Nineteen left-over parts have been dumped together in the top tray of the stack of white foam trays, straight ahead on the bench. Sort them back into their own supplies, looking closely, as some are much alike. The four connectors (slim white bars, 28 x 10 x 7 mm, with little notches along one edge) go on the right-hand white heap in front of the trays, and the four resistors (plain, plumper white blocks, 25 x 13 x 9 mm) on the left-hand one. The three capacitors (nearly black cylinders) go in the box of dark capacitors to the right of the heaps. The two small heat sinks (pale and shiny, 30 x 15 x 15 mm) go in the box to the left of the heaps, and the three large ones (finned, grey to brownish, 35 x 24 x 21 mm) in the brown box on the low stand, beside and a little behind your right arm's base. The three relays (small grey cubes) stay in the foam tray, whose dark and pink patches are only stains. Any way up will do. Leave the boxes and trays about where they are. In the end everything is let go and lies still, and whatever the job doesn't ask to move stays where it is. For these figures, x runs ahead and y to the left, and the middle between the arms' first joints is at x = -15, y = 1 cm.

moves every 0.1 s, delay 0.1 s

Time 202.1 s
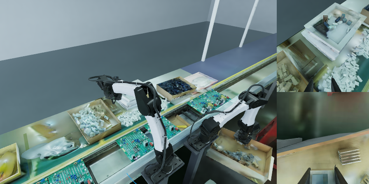C534 R698758450529593523562500422036 L464660469511567574599500485027

R489521492496501504500
R489519493497501504500
R489518493497501504500
R488518492497501504500
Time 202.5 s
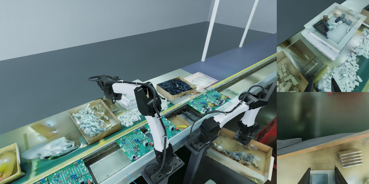C534 R698758451530593523562500422036 L464660469511567574599500485027

R487519492497501504500
R487519492496501504500
R488515493497501504500
R493508496498501502500
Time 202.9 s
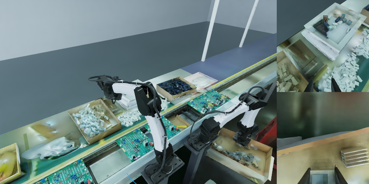C534 R696762449527594521562500421036 L464660469511567574599500485027

R498502498
R498501499
R498501499
R498501500
